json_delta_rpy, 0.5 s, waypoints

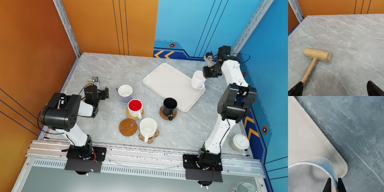R 491 -343 141, 45 11 -89, 24 -97 0, 10. L 381 321 66, 91 14 -40, 12 -99 -7, 93. Camera -192 10 867, 56 2 -83, 8 -100 3

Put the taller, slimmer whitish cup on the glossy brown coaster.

{"right": {"position": {"x": -55.1, "y": 77.3, "z": 78.1}, "rotation": {"roll": 0.2, "pitch": 0.3, "yaw": 6.3}, "grip": 0.00}, "left": {"position": {"x": 0.1, "y": 0.1, "z": 0.2}}}
